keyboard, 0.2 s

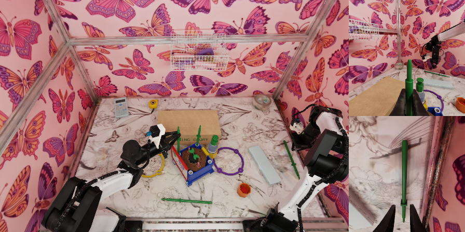R 571 810 456, -1 100 -2, 100 0 -4, 22. L 2 621 417, 86 -16 48, 48 0 -87, 9. Camera 880, -1 77 64, 100 1 0

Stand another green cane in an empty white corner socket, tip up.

L> d1 f11 i1 x9
